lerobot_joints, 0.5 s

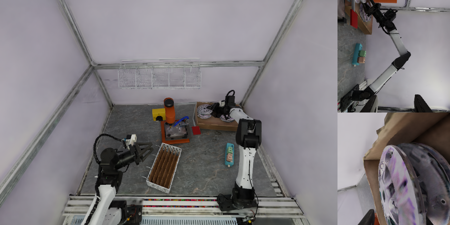R joints -12 136 108 -21 -40 49, 599 -318 78, 63 52 -58, -39 -43 -81, 47. L joints -6 48 25 24 62 -92, 230 127 268, 37 -93 -1, 2 0 100, 41. Camera -93 58 882, 66 -5 -75, -10 -99 -2
{"right_j1.pos": -11.9, "right_j2.pos": 136.2, "right_j3.pos": 108.2, "right_j4.pos": -21.2, "right_j5.pos": -39.8, "right_j6.pos": 49.1, "right_grip.pos": 51, "left_j1.pos": -6.0, "left_j2.pos": 48.2, "left_j3.pos": 25.0, "left_j4.pos": 23.7, "left_j5.pos": 61.5, "left_j6.pos": -91.7, "left_grip.pos": 45}

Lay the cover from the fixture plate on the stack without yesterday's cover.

{"right_j1.pos": -14.8, "right_j2.pos": 131.8, "right_j3.pos": 104.6, "right_j4.pos": -27.6, "right_j5.pos": -38.4, "right_j6.pos": 44.4, "right_grip.pos": 52, "left_j1.pos": -6.0, "left_j2.pos": 48.2, "left_j3.pos": 25.0, "left_j4.pos": 23.7, "left_j5.pos": 61.5, "left_j6.pos": -91.7, "left_grip.pos": 46}
